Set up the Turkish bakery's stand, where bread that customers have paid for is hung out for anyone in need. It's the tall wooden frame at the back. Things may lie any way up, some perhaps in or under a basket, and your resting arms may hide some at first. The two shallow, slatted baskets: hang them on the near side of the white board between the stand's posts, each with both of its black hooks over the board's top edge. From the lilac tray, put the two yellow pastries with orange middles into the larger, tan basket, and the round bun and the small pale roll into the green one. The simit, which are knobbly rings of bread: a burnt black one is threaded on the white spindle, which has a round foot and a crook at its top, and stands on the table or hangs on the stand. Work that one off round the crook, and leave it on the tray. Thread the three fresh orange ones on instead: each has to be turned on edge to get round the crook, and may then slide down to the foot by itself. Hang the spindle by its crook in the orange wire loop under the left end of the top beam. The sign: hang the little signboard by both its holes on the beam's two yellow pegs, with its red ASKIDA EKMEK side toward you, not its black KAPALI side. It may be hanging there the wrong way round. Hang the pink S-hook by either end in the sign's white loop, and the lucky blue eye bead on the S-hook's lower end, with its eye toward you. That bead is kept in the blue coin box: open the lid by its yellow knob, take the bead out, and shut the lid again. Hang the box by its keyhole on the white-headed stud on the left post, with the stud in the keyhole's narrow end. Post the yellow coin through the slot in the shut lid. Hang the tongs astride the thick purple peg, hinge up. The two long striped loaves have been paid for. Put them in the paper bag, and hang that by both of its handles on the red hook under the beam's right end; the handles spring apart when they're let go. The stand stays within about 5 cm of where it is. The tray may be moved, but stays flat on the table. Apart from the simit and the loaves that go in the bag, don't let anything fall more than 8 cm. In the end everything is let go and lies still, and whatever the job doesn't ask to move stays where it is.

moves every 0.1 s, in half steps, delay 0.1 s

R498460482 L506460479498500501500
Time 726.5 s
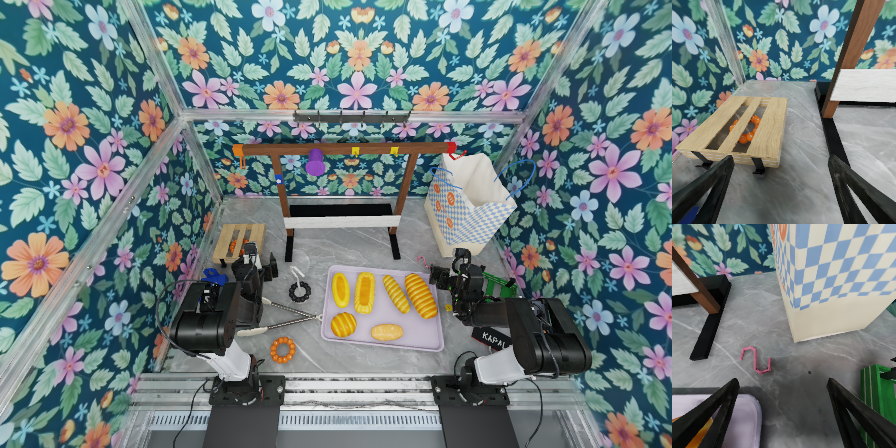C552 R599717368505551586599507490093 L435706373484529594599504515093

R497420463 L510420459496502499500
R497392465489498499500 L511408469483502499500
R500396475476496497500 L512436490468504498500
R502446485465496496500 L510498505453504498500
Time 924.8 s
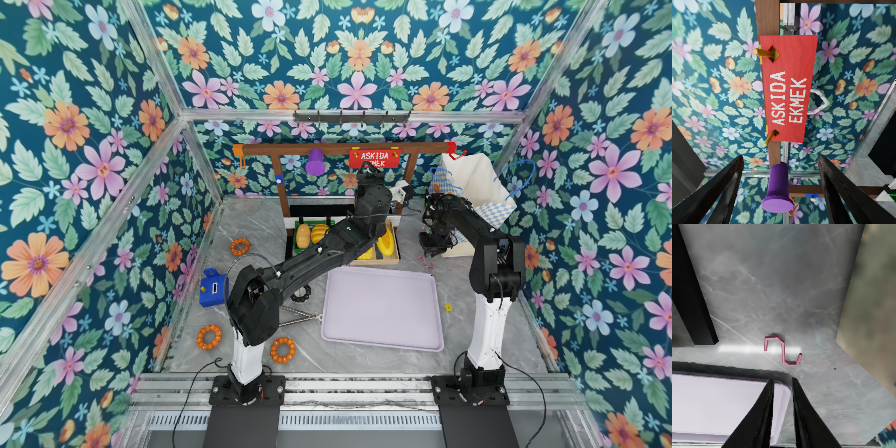C552 R587717380501600498600499505021 L522630392494498600502600502074

R498542515
R500540513
R499536511
R500534506
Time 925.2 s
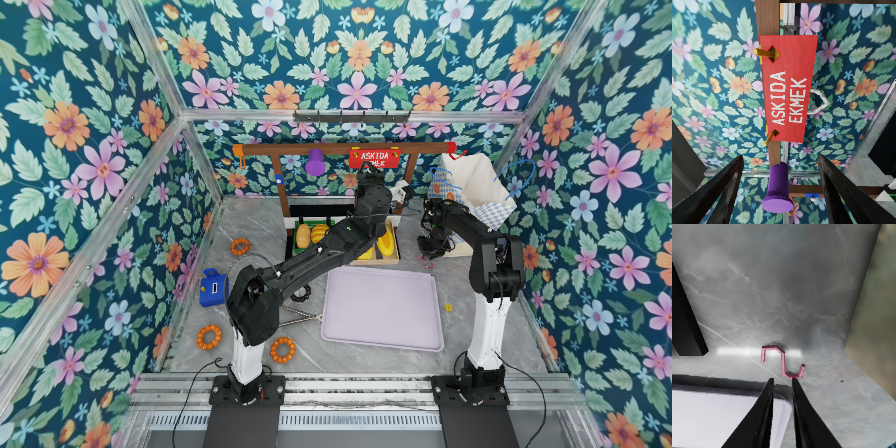C552 R587722381501600500600499505021 L522630392494498600502600502074

R500532506
R499534504
R499534503
R501536502
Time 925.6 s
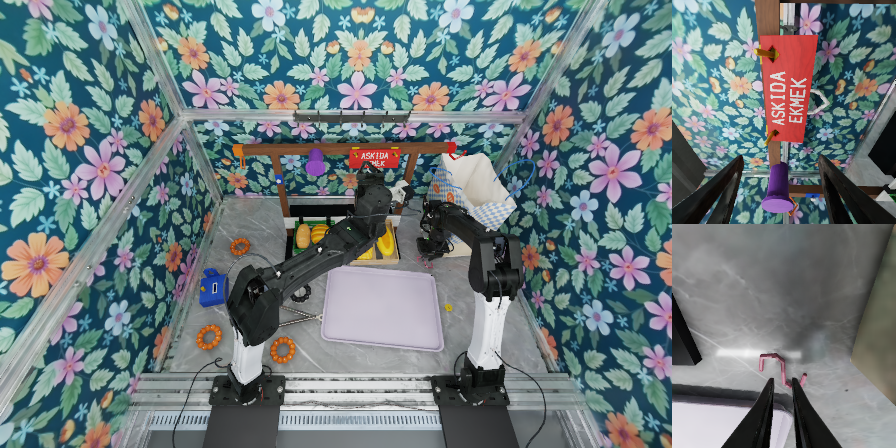C552 R587725381501600501600499505021 L522630392494498600502600502074

R501530502
R501524502
R501518502
R500516500498500501495
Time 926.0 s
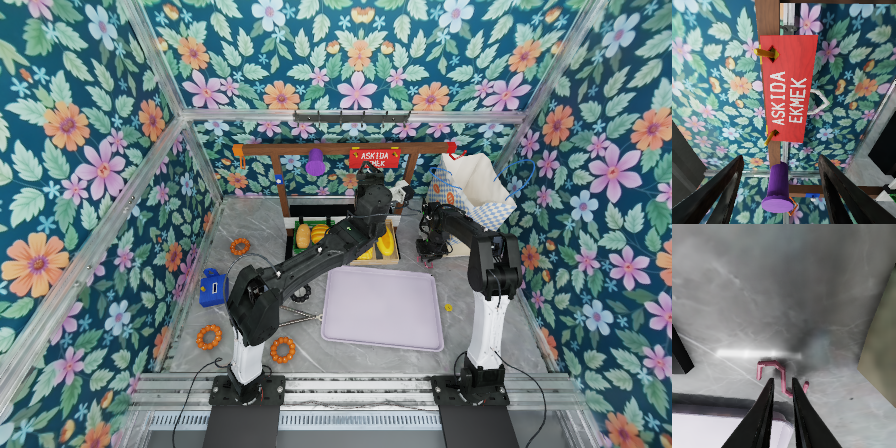C552 R587727381501600501600499505021 L522630392494498600502600502074

R500516500496500499495
R499516498496500499492
R500512500498500501493
R501504502500500500494
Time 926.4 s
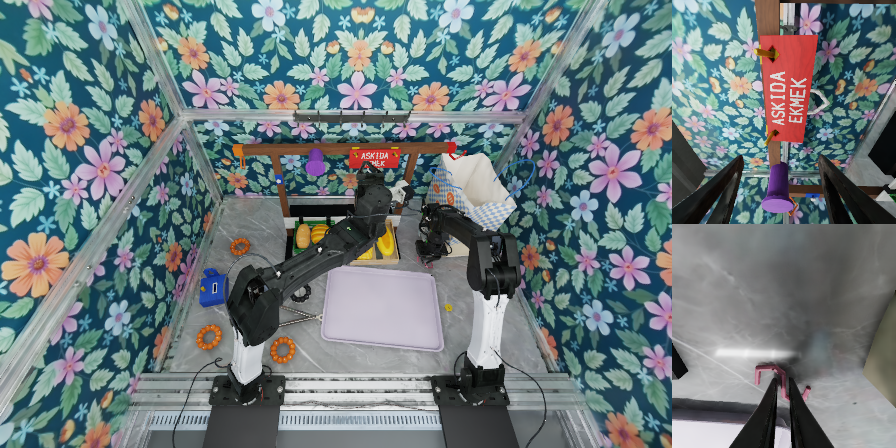C552 R587729381501600500600499505013 L522630392494498600502600502074

R499500503500500500495
R499500503501500502495
R496500501
R496500501
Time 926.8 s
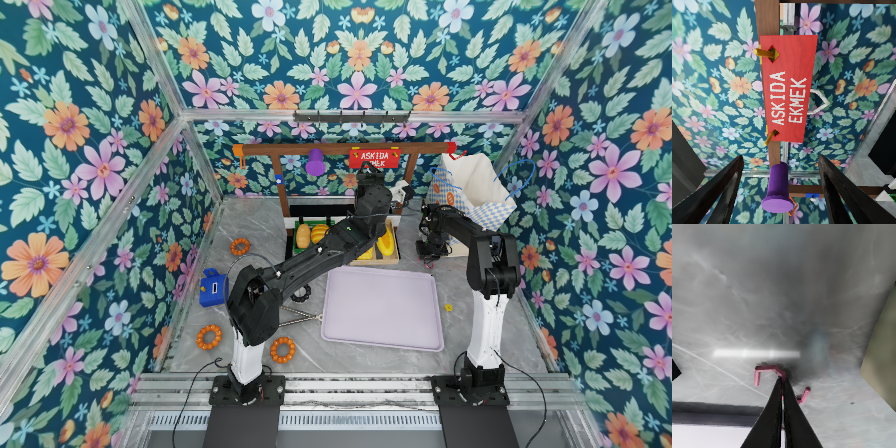C552 R587729381502600500600498505005 L522630392494498600502600502074

R496500501
R496500501501500502506
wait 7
R494470502503502501500 L479508488495494491500
R490442503503504503500 L459518475491490480500
R492424502505504503500 L448520468488488474500
R489410506515512502500 L425504454489484466500
R482406503524522503500 L412484446491480457500
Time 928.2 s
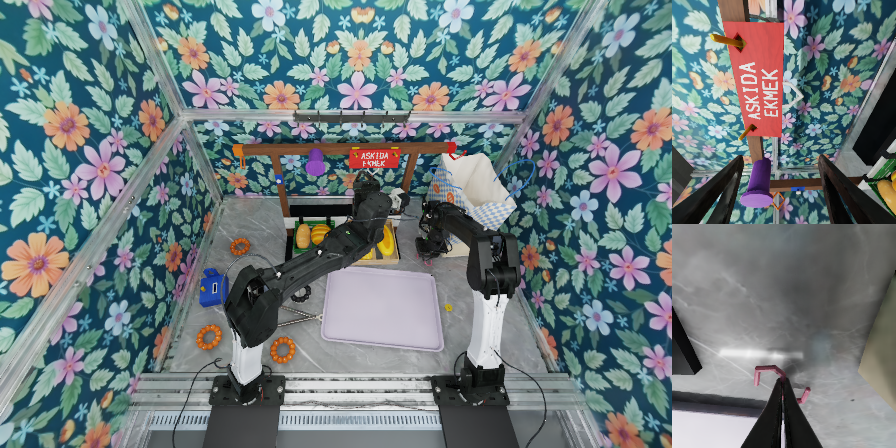C552 R586726383499600501600501504004 L520638390491506599505600495074

R484412501523522501500 L418478452494482460500
R477418505530524503500 L418490452492480461500
R472426511535528504500 L417510451487480460500
R480442509530524503500 L428516458486482469500
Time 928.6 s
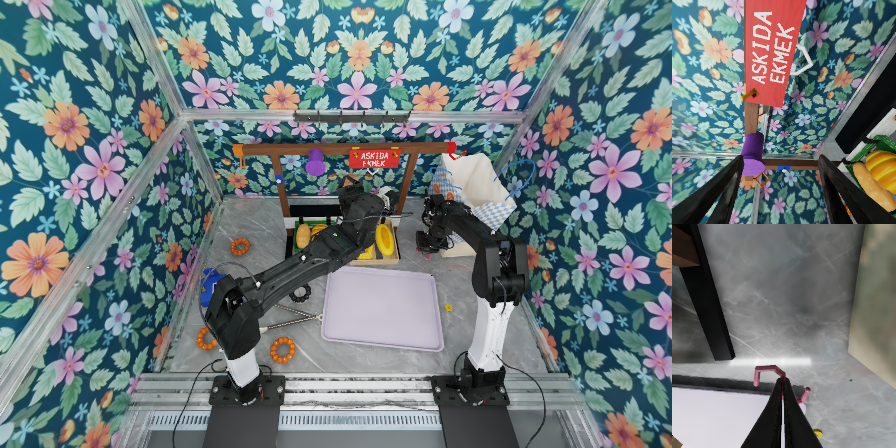C552 R582717383496599511600504495004 L510638384486513598523597491074

R476432518535528504500 L421514456487480466500
R475424527539530504500 L414512452487478464500
R482432522535526504500 L424510457488482470500
R481426525539528504500 L419510454488480468500
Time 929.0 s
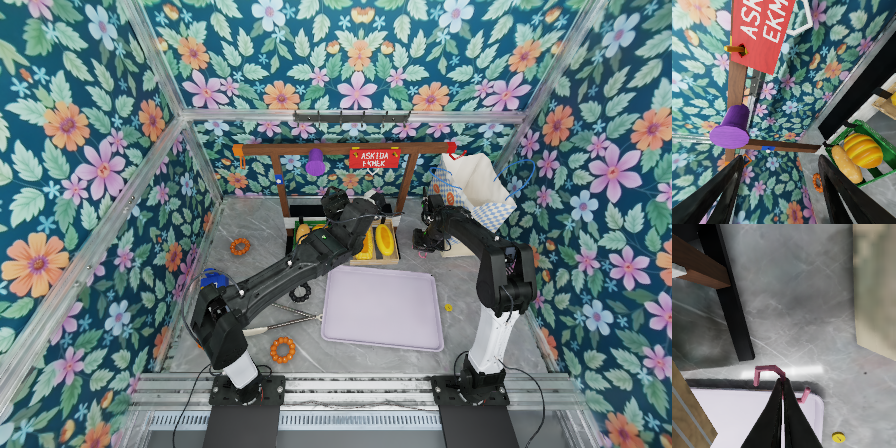C552 R577712384494597522598510485004 L501642378481523595538591486074

R481424527541532504500 L417518451485480465500
R486430523538528501500 L430518457487484471500
R484422528540530502500 L426520452485484467500
R484418530545534503500 L425524448485484465500
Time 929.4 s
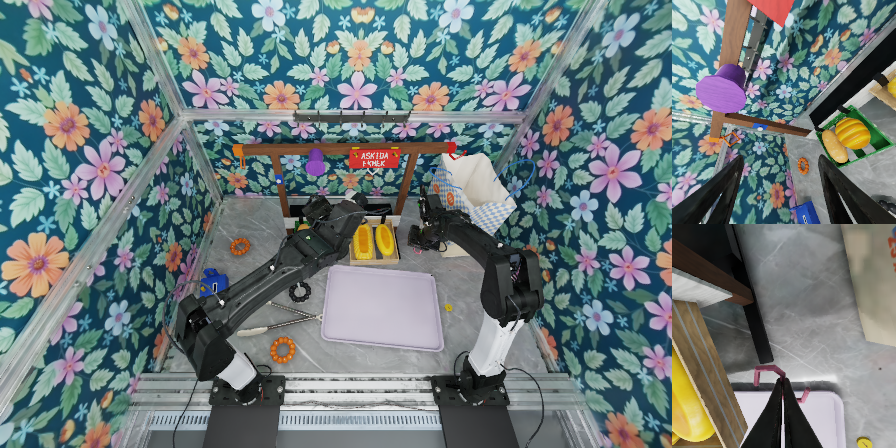C552 R572707385493594534596516477004 L491644373476531592553584485074

R492424528540532502500 L436522455484486469500
R488418527543534503500 L431520453483486467500
R487412531547536504500 L429526449483484466500
R492420528543532503500 L438524455485486471500
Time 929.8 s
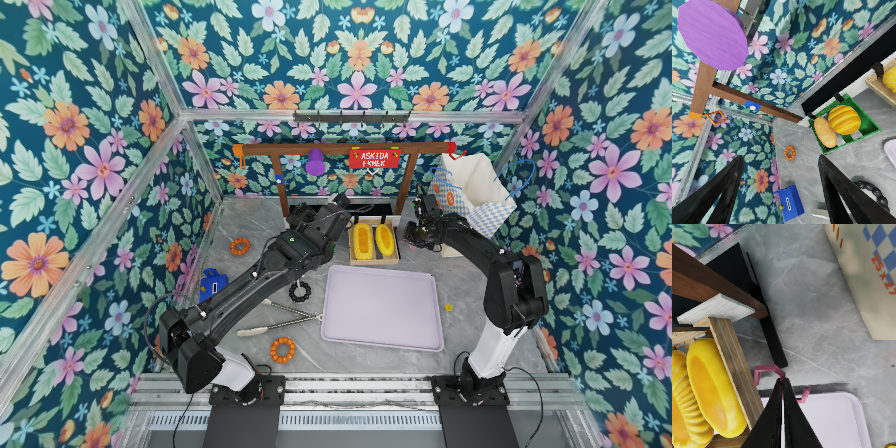C552 R568702387495589546592522469004 L481648368475541588566573484074

R490414528545534505500 L434524450484486469500
R491408532548538506500 L433526448483486466500
R496414526545534505500 L441524453485488471500
R492408528548536506500 L438524450484488469500
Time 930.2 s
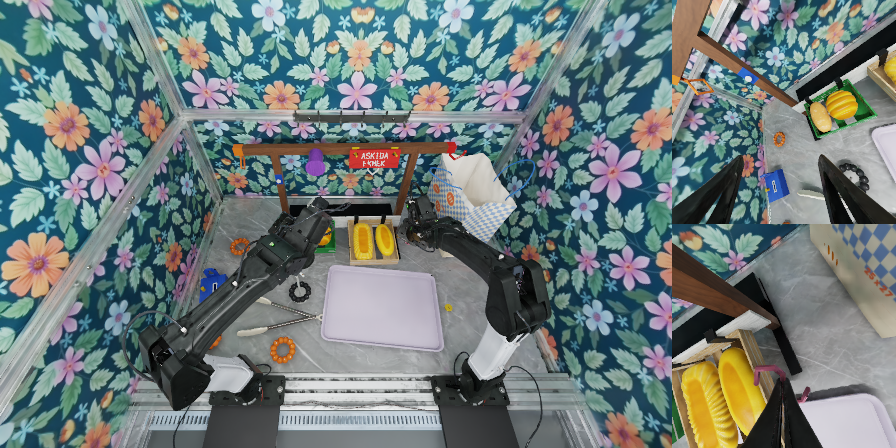C552 R563697389498582557588529462004 L471652362476551582578561485074

R494402527550540507500 L440528448481488466500
R498406526546536506500 L446528454483490472500
R495400525549536508500 L445526450482488470500
R497396524551540509500 L445530446481490466500
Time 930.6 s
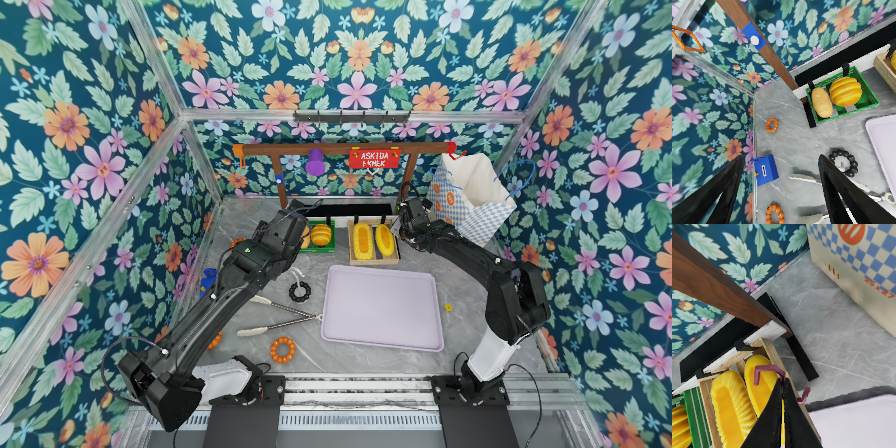C552 R559693392503574567583536457005 L461655357478560577587548488074

R500402521547536508500 L451528452483490472500
R496396520549538510500 L450528449482492470500
R496392522554542510500 L452530446481492466500
R500396521549538510500 L456528453483494472500
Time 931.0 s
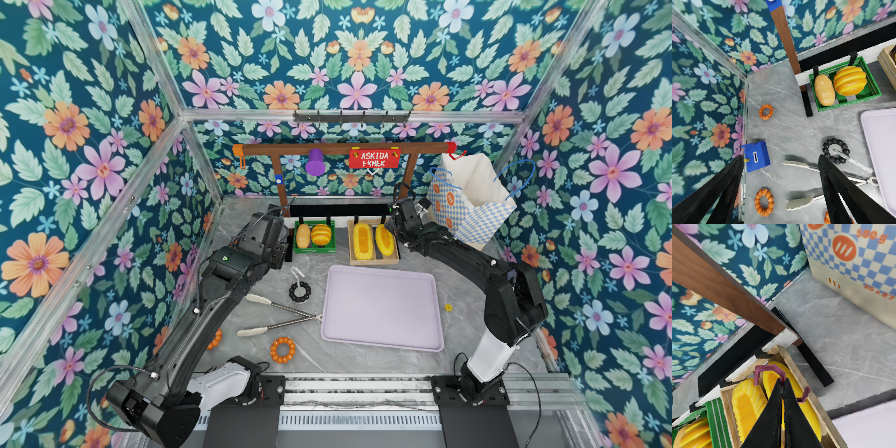C552 R555688393509565576577544453005 L452659351482568571594533492074

R497392524552538511500 L457528449482494470500
R498390526552542513500 L460528447481496466500
R500398525548538512500 L465528455483498472500
R493402523550540512500 L467528449482500470500
